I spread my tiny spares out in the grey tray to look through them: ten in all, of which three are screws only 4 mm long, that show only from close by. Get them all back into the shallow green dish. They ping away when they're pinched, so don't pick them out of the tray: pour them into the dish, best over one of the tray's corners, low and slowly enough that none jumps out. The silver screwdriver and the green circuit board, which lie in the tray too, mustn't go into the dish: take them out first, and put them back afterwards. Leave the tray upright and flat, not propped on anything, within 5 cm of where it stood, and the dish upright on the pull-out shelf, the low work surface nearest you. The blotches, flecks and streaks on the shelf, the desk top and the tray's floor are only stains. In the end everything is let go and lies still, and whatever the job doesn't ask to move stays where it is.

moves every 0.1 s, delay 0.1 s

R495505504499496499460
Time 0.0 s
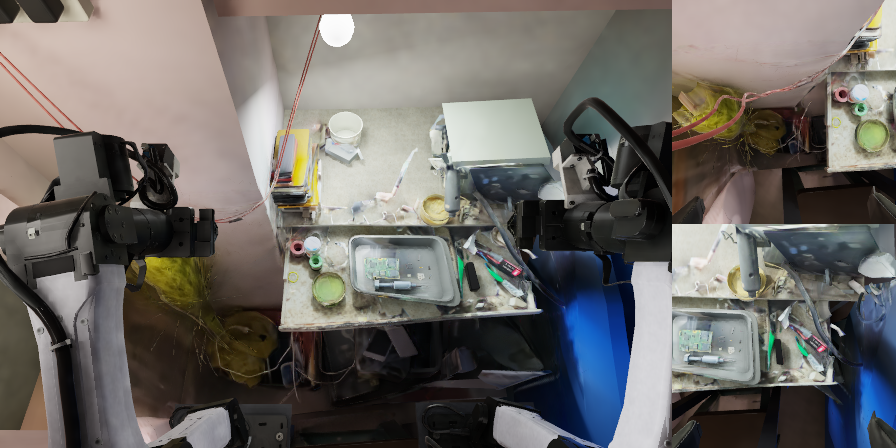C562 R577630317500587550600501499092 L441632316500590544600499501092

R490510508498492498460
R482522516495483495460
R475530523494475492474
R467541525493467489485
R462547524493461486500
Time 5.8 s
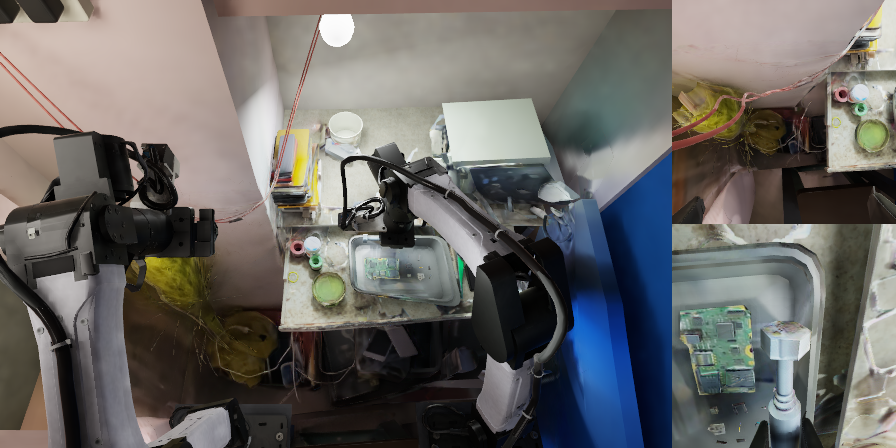C562 R526690345497599510506490599016 L441632316500590544600499501092

R502487577509500499490
R505490567509500499490
R508492559509500499490
R509494545508500499490
R509496537507500499490
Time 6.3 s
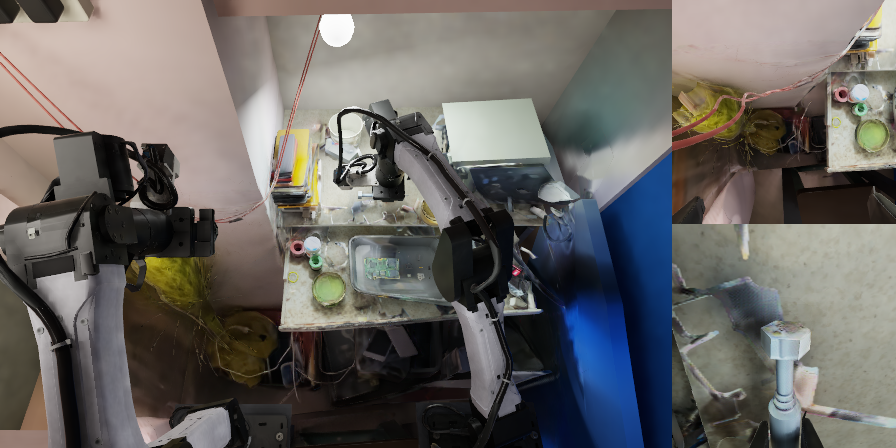C562 R525690372499599517505483598016 L441632316500590544600499501092

R507499523505500499490
R506502516503500499490
R505505509501501499490
R505507507
R505505505500501500490
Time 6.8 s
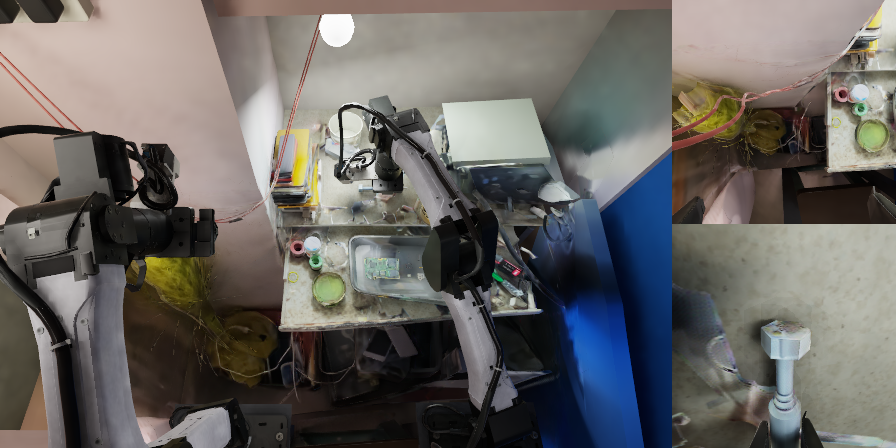C562 R525694378501598518504482598016 L441632316500590544600499501092

R505503504
R505500503
R505500503
R505500503
R505500503
R505500503
R505500503
R505500503
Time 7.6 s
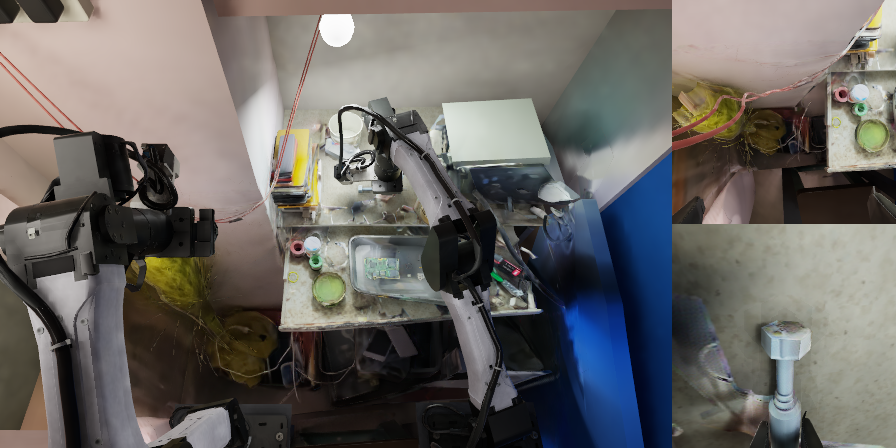C562 R525695379501598518503482598016 L441632316500590544600499501092

R505500503
R504500502
hold
hold
hold
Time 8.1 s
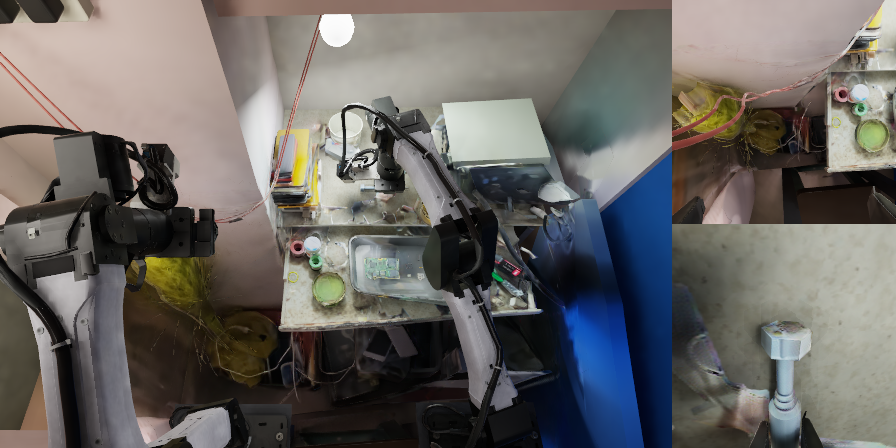C562 R527695379501598518504482598016 L441632316500590544600499501092

hold
R500499500500500500540
R500498500501500500540
R499492501502500500535
R498485501503500501512
R497475500504500502506
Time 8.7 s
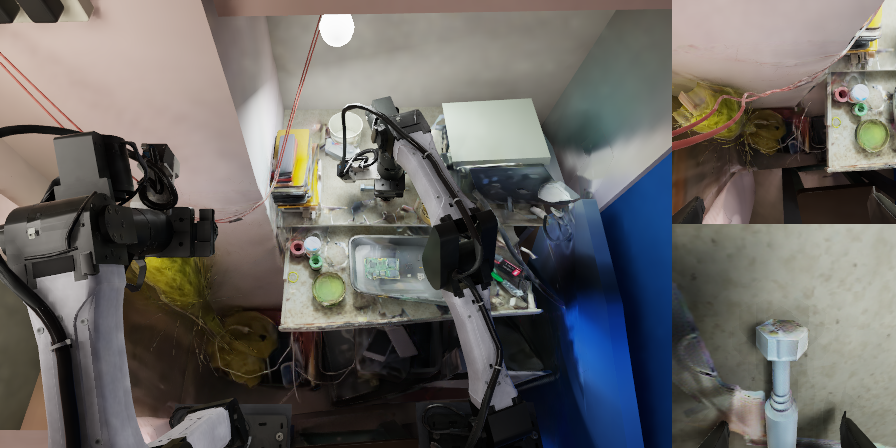C562 R527696380501598519505481598062 L441632316500590544600499501092

R496464501507500502500
R491452498509499504500
R487440494511499505500
R480438476510498506500
R474446461507498506500
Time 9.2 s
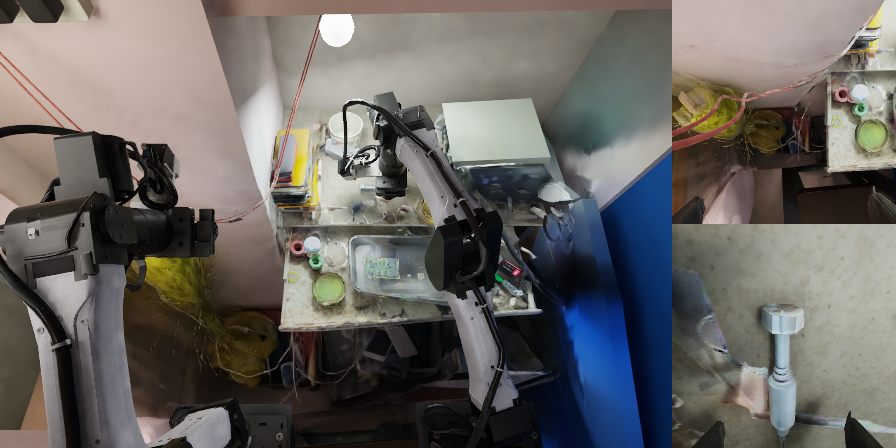C562 R527689379501598521505479598065 L441632316500590544600499501092

R471465438501497506500
R470482425498497506500
R480500416494498506500
R487510414493500506500
R494522424491501505500
